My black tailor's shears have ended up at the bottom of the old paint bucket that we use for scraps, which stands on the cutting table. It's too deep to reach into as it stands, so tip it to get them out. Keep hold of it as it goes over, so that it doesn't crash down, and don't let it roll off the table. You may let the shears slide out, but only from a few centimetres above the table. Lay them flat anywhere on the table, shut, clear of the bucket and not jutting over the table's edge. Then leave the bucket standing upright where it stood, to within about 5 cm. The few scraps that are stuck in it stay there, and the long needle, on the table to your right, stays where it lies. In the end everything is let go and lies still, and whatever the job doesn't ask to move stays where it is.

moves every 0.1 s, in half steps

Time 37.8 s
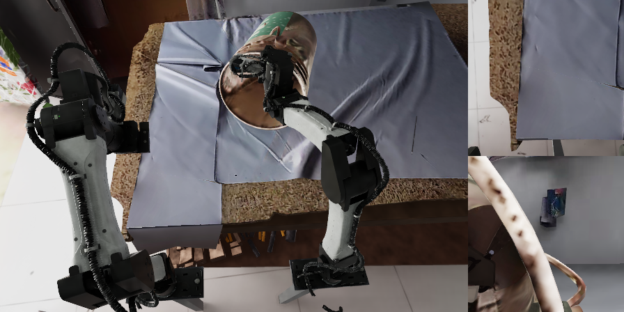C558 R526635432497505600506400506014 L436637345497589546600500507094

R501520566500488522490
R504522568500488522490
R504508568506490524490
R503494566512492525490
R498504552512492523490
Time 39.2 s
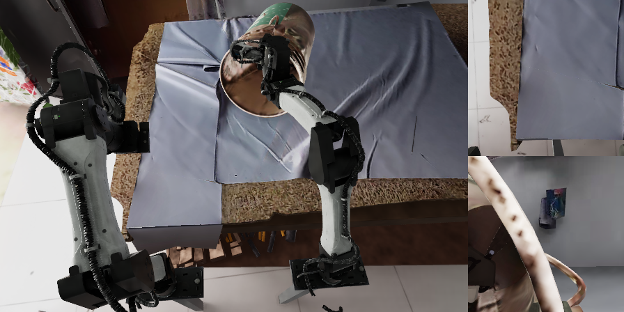C558 R526635446497505600507400505014 L436637345497589546600500507094

R493534507510490519490
R493534509508490519490
R493534507508490519490
R493534507508490519490
R489532507508490519490
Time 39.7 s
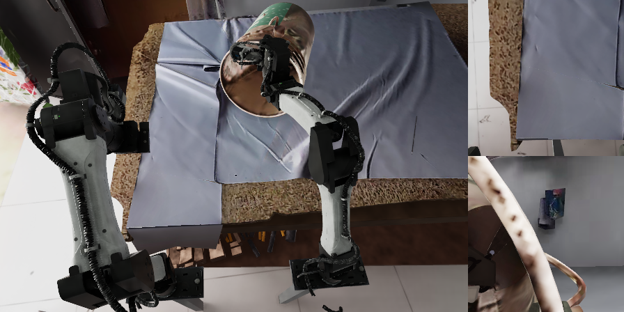C558 R526636446497504600507400504014 L436637345497589546600500507094

R491526507508490519490
R491522507508492519490
R490520505505492518490
R492520505505492518490
R492516505505492518490
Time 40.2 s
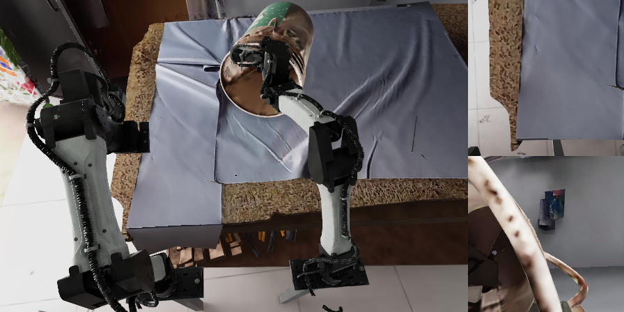C558 R526638446496503600508400503014 L436637345497589546600500507094

R492510505505492516490
R494506504505494516490
R496498502507496513490
R498496502507496513490
R496494500507496511490
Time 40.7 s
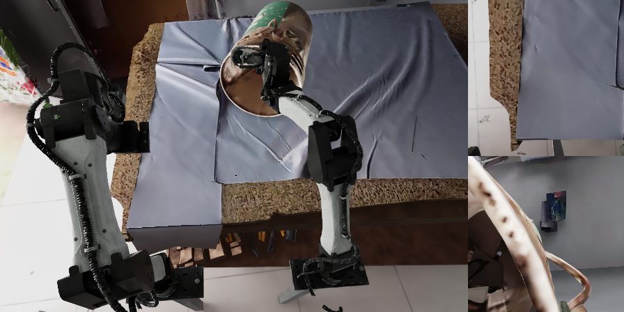C558 R526640446495502600511401503013 L436637345497589546600500507094

R494494500505496510490
R490494501505496508490
R488494499504496506490
R490494499504496506490
R492494501504496504490
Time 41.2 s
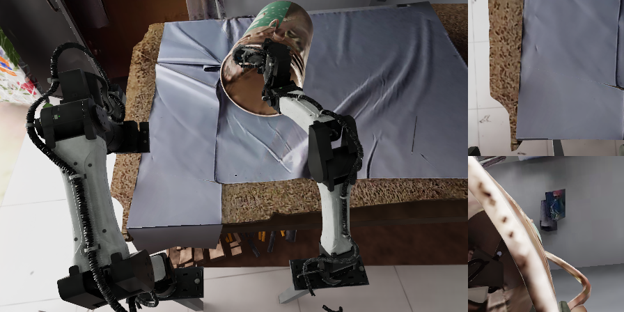C558 R527640447496502600513401502013 L436637345497589546600500507094

R492494499504496504490
R492494499504496504490
R492494499
R492492499
R492492499
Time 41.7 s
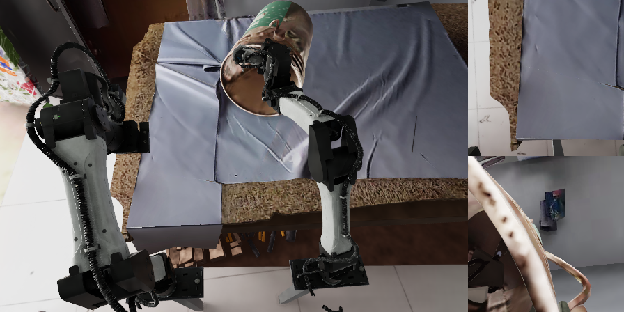C558 R527640447496501600514401502013 L436637345497589546600500507094

R492492499
R492492499502496502526
R492492499502496502526
R498492498502500500521
R514512501493512493500
R518514503493514491500
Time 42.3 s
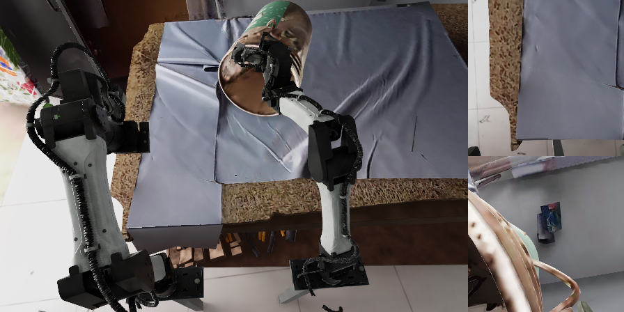C558 R524637446488497599519402499038 L436637345497589546600500507094

R518512503493514491500
R508528501487510483500
R496544502478504476500
R486548503474500472500
R484552505469498470500
R481552508469496468500
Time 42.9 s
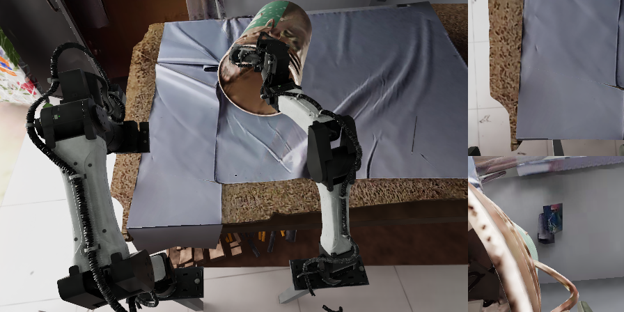C558 R522637446488501599511401502038 L436637345497589546600500507094

R477554508469492468500
R475556508471490470500
R477556508471490470500
R483558507471492468500
R485560507471492468500
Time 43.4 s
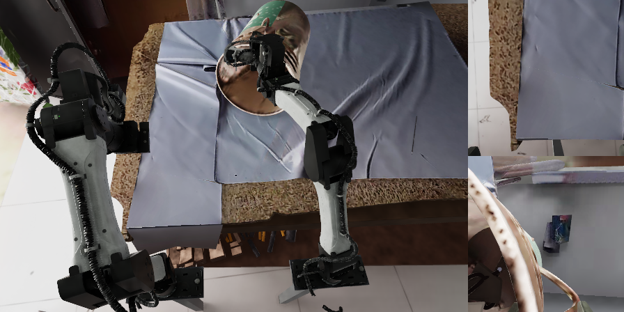C558 R516638447482510598499400510039 L436637345497589546600500507094

R487560507471492468500
R489560507471494468500
R491556507473494470500
R495552508476496472500
R501532512484498477500
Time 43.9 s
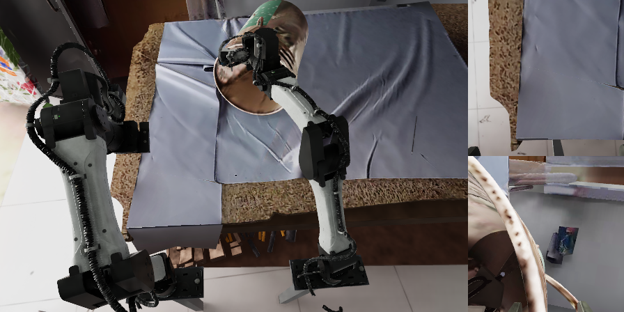C558 R511639448477518596489402515039 L436637345497589546600500507094

R507514515493502485500
R515512513495504488500
R521514512495504488500
R525514510495506488500
R525512510495506488500
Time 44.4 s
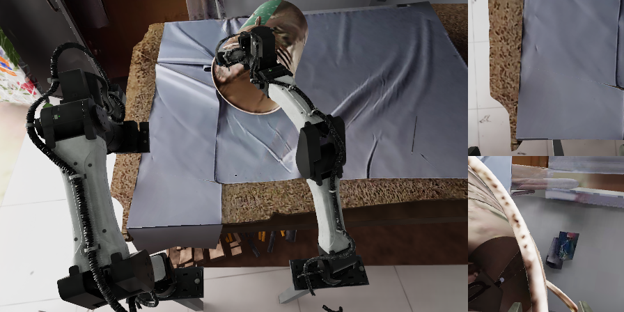C558 R508639449475519595487402516039 L436637345497589546600500507094

R525512510495506488500
R525512510495506490500
R525512508495506490500
R525512506495506492500
R523510506498506494500
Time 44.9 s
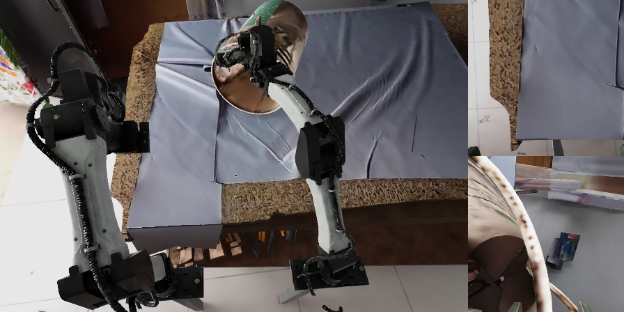C558 R508640449475521595483403517039 L436637345497589546600500507094

R519510506498506498500
R519508506
R519508506
R517508507
R517508507
R514506505
R510508503
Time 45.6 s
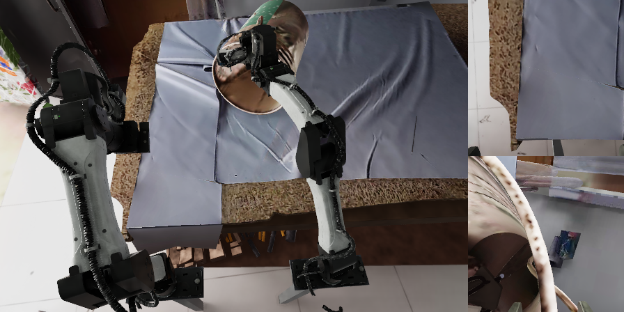C558 R510640450477521595482403517039 L436637345497589546600500507094

R504508502
R498506500
R496506500
R494506499
R494506499
R494506499
R494506499
R494506499
R496506500
R496506498
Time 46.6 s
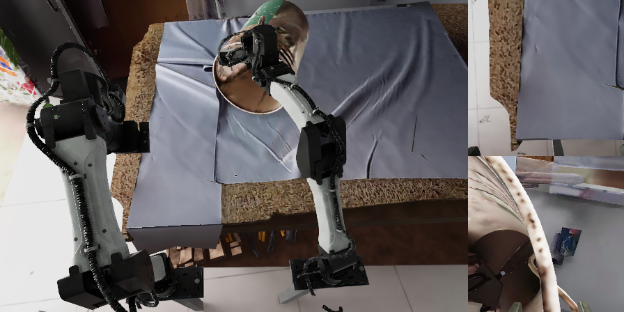C558 R511640450478521595483403518039 L436637345497589546600500507094

R496512500496504500500
R494518502492510499500
R491520507492514499500
R485514507494514500500
R476514500492510501504
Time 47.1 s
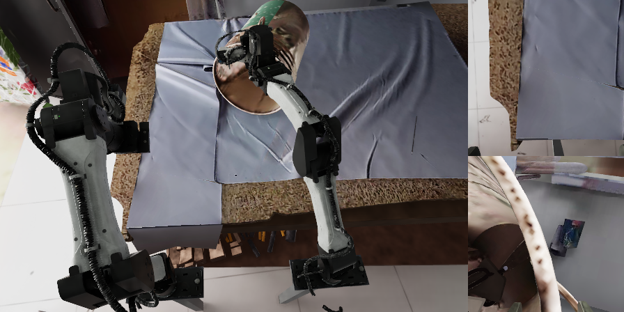C558 R511641452485521597485403519039 L436637345497589546600500507094

R472514500492506501500
R474518496490502499500
R470512496494498500500
R468504499498494500500
R470504498498494500500
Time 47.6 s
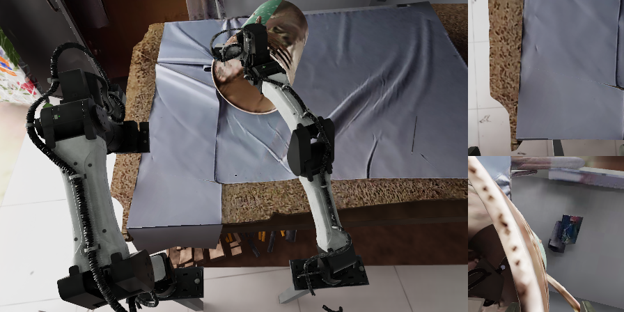C558 R509640454487519597487402517042 L436637345497589546600500507094

R474506496498494500500
R481508494496496500500
R483508493494496499500
R483508491494496499500
R483508491496496498500
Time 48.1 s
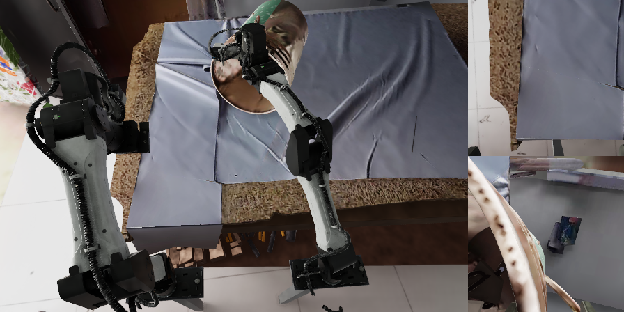C558 R508640454487519597487402517042 L436637345497589546600500507094

R485508491496496498500
R485508493496496498500
R487508493
R492508495
R492508495
R492508495
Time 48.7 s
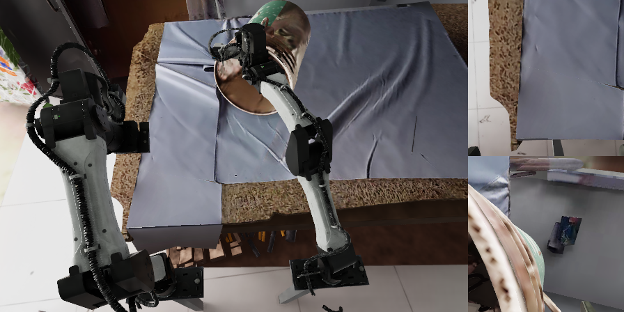C558 R508640454487519597487402518042 L436637345497589546600500507094

R494508495
R492504497
R490500497
R490498497
R490498497
R490498497
R490498497
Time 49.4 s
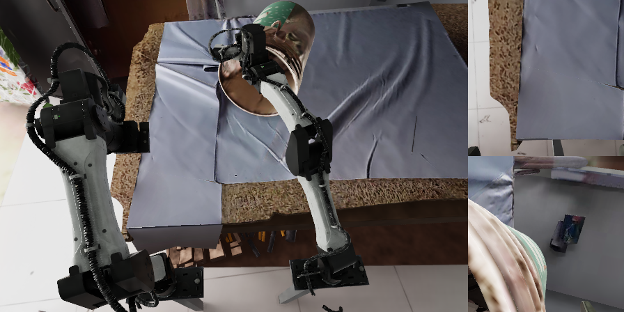C558 R509641454488521597486403519043 L436637345497589546600500507094

R492498497
R494498499
R496498498
hold
hold
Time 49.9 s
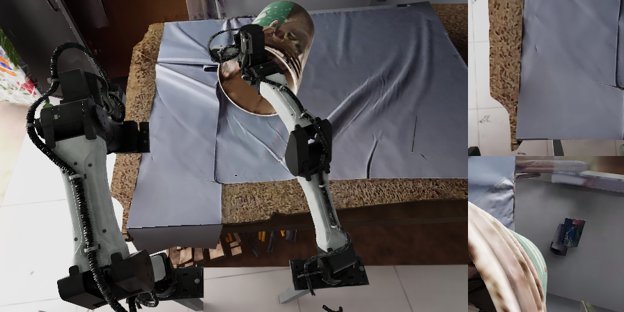C558 R507642454486521597486403519043 L436637345497589546600500507094

R504496502
R506494501
R510494503
R510494503
R510494503502502502460
R508494503502502502460
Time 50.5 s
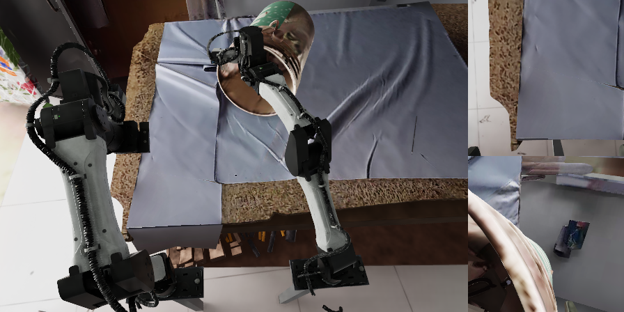C558 R507644453486524596483404522018 L436637345497589546600500507094

R506478503506502503479
R502476502505502510487
R500480500503500510488
R498484498501498510488
R496484498501498510490
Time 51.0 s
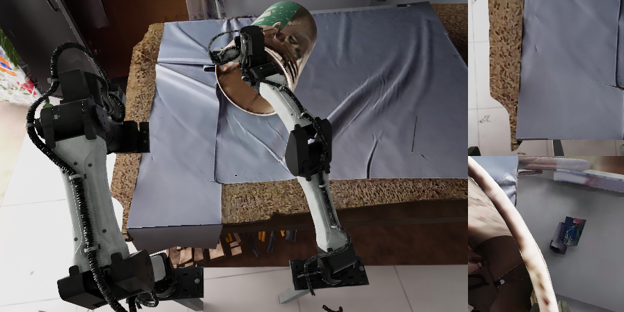C558 R508643454488522597482404520013 L436637345497589546600500507094

R496484498501498508490
R496486498501498508490
R494488499500498506490
R490494497
R486498495
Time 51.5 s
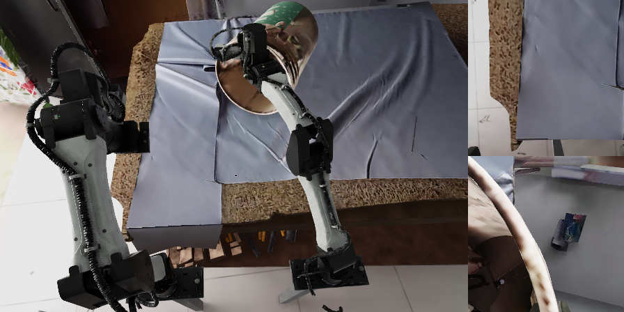C558 R510641455489521597487403520013 L436637345497589546600500507094

R484500495
R484500495
R486500495
R486500495
R486500495
R486500495
R488500495
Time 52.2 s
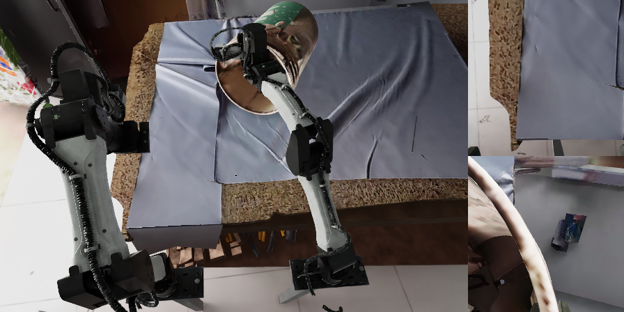C558 R510641455489521597487403520013 L436637345497589546600500507094

R488500497
R490500497
R490498497
R492498499
R494496499
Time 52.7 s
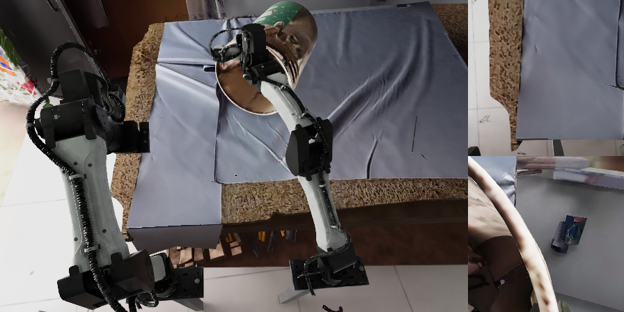C558 R509642454488522597485403520013 L436637345497589546600500507094

R496496500
R496496500
R496496500
R496496500
R496496500
R496496500
R498496500
R498496500
R498496500
R500468498515498511490
R502438496530496520490
R509430487536494523490
R518416478542490527490
R524410470544488526490
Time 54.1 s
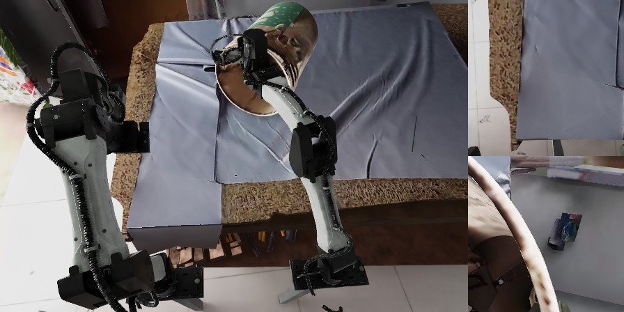C558 R511642452488517598488402516013 L436637345497589546600500507094

R519410462548486524490
R512412457552484520490
R506416451553484516490
R502420446555484513490
R501422444557484511490
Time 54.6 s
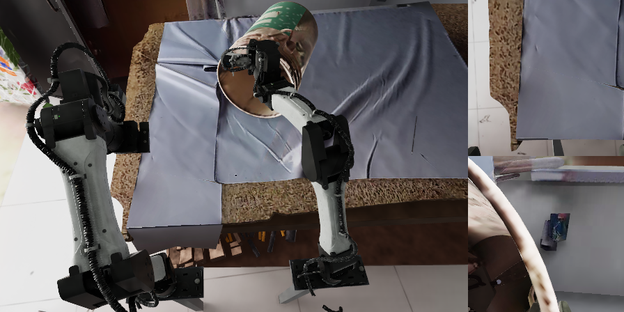C558 R515641447483505598499400505014 L436637345497589546600500507094

R497426436555484506490
R494430432554486500490
R496436428554488494490
R496440424553492490490
R497442420553494486490
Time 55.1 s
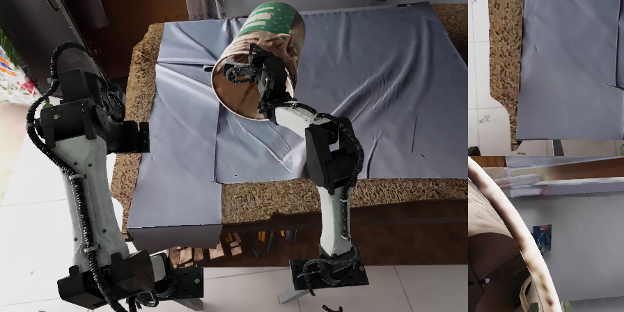C558 R514640439475490596506401492016 L436637345497589546600500507094

R497444418555498483490
R499448416555500481490
R499452414554500479490
R500500500500500500490
R500500500500500500490
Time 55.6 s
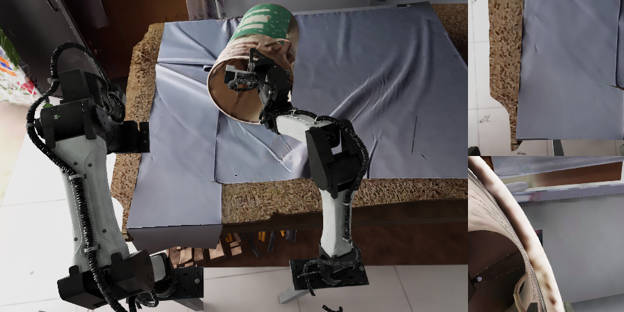C558 R514639434472485595511401488017 L436637345497589546600500507094

R501500516494502499490
R508500505504504496490
R514498505506504498490
R514498505506504498490
R512502495506504498490
R511502485508504497490
R508506471508504495490
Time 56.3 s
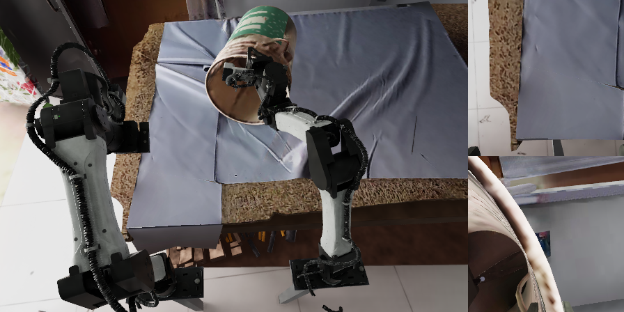C558 R512639435471488595511401491016 L436637345497589546600500507094

R507508459510502495490
R504510448510502495490
R497510442509502493490
R489512439511502489490
R481510435515502485490
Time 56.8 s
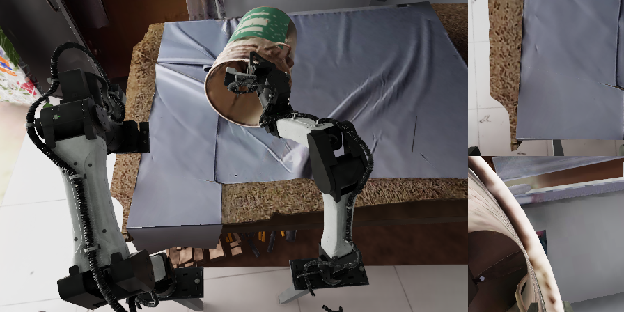C558 R514639429472484595516402488016 L436637345497589546600500507094

R476510434518500480490
R474510434522500476490
R472512432524500474490
R472512432526502470490
R472514430527502468490
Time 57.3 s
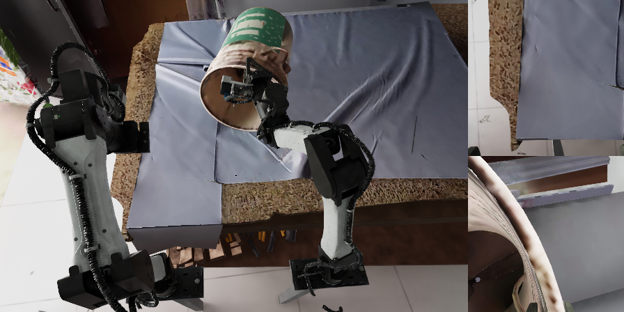C558 R511639421471476593517403480017 L436637345497589546600500507094

R472518430525504466490
R472522432525504466490
R472526432525504466490
R472528432523504466490
R474532434523504468490
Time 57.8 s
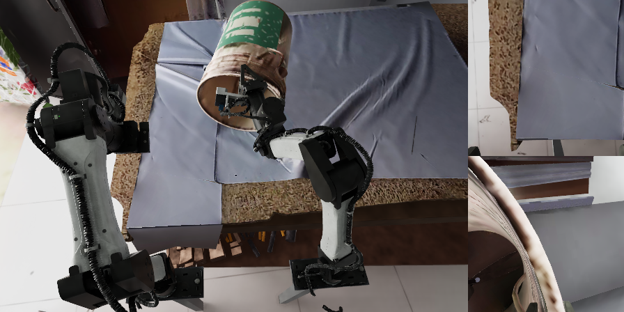C558 R506638413468467589512406469017 L436637345497589546600500507094

R475536436521504468490
R477538438521506468490
R477542440517506468490
R479544444515506469490
R486544455512508473490
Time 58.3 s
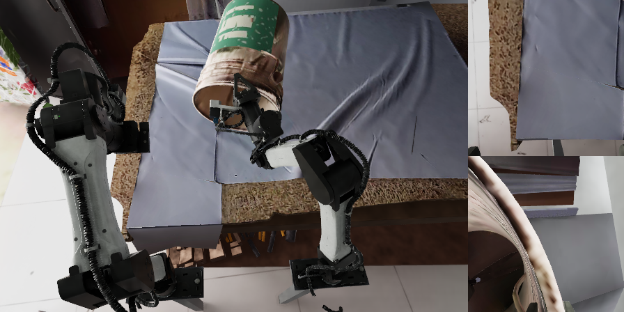C558 R501639404464460585507409460017 L436637345497589546600500507094

R489546461510508473490
R493546464508510475490
R495548466506510475490
R498548470506510477490
R500548472504510478490
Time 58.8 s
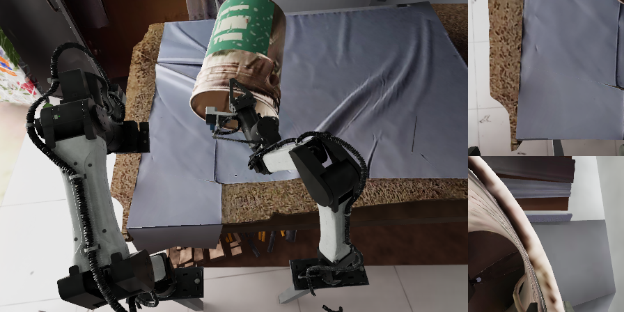C558 R498639401462459583505410457017 L436637345497589546600500507094

R500550472504512478490
R500552470504512478490
R500552470504512478490
R502552476502510478490
R502550480502510478490
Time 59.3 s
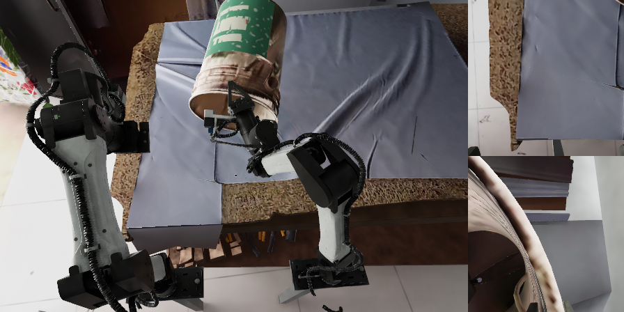C558 R497639398463458583503410456017 L436637345497589546600500507094

R504550482502508478490
R505550484502508478490
R505550484502508480490
R505550484502508478490
R505550484502508480490
R505550484502508480490
R505550484502508480490
R505550484502508480490
R504550482502508478490
R505550484502508480490
R505550484502508480490
R500500500500500500490
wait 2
R500504496
R499504492
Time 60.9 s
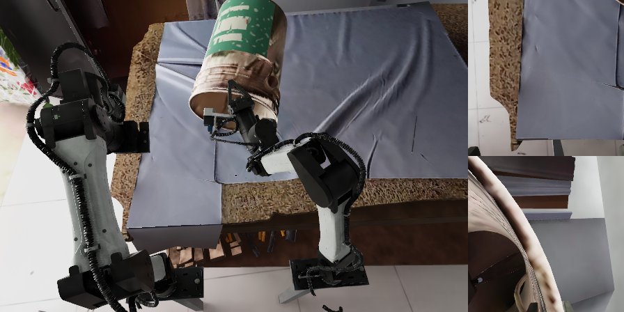C558 R497639399464458584504410457017 L436637345497589546600500507094

R499504492
R499504492
R497508484501498494490
R492512477500498494490
R487518469497498492490
R485522459497496492490
R480526449497496490490
R475530442497496488490
R471532438497496484490
R469534440498498480490
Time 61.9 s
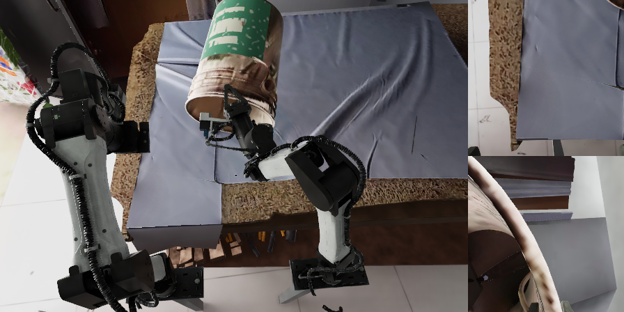C558 R494640395464459584506409458015 L436637345497589546600500507094

R469538444498498478490
R469538444500500478490
R467540443500498476490
R465542443498498476490
R472540450498496476490
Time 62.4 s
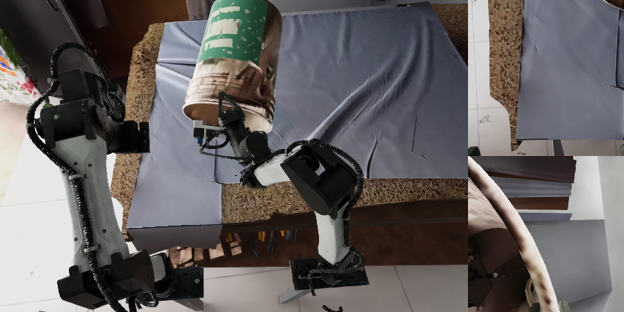C558 R491641390465460584502410457013 L436637345497589546600500507094

R472540452498496478490
R474540454498494478490
R476540456498496480490
R480538457498496480490
R483538459498496480490
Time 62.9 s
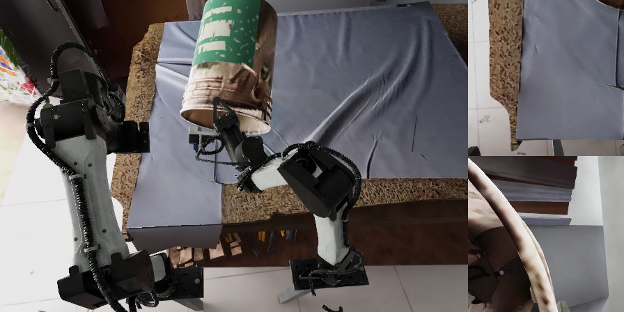C558 R487643386462461584498410457012 L436637345497589546600500507094

R483538461499498482490
R485538461499498482490
R489536465497498484490
R491536467497498486490
R493534468497498488490
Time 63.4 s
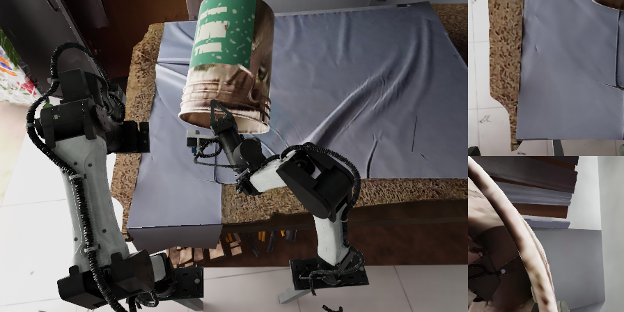C558 R486643385461461584495410456011 L436637345497589546600500507094

R494534470495498488490
R496534470495498488490
R496534470495498490490
R494534470495498490490
R496534470495498490490
R496534470495496490490
R496534470495496490490
R494534470495496490490
R494534470495496490490
R496534470495496490490
R496534470495496490490
R500500500500500500490
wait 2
R500502494
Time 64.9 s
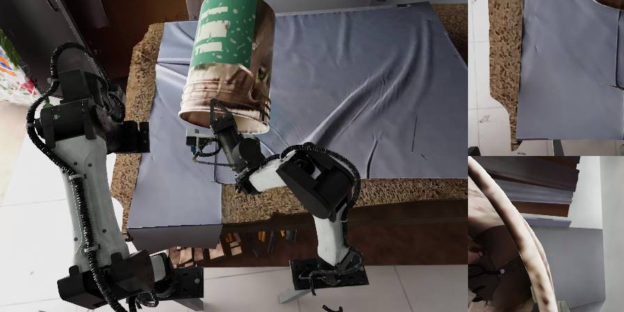C558 R486643386462462584494410457011 L436637345497589546600500507094

R499504492
R499504492
R499504492
R495508486502496496490
R492512479501496494490
R488516471503496492490
R483522463503494490490
R478526456503492488490
R475532446501492486490
R475536440501490486490
R477540436499488486490
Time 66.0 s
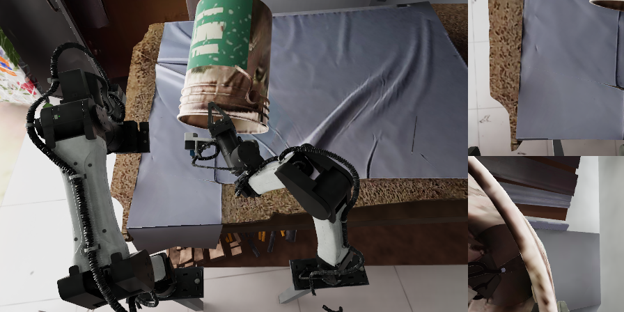C558 R484644383460462583491411455011 L436637345497589546600500507094

R479542436495486488490
R481546437493486487490
R475552436491484483490
R470556430490482479490
R467556437488482479490
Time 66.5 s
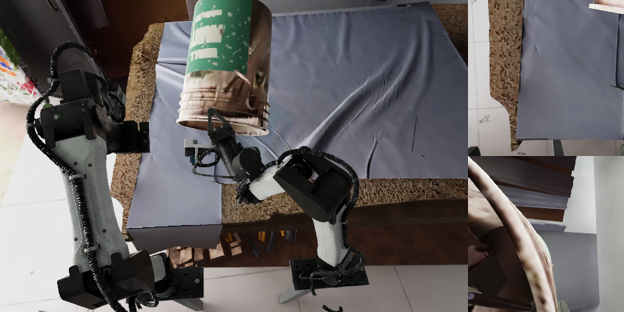C558 R483645378458461582493411454012 L436637345497589546600500507094

R469558438490484477490
R475558446488484479490
R482558457486486481490
R489558469485488485490
R496560474485492485490
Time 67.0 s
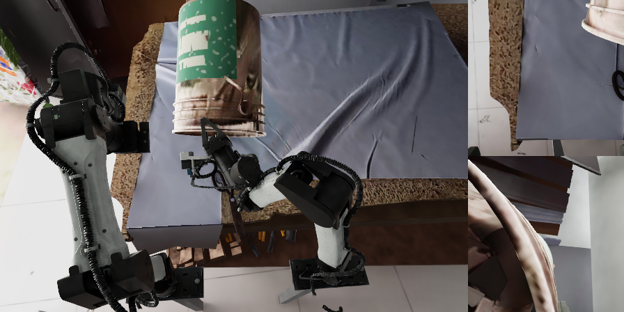C558 R479646371451462578490413452012 L436637345497589546600500507094

R498562476483492487490
R500564474481492488490
R502564480481494488490
R505564486481496490490
R507562491481498492490
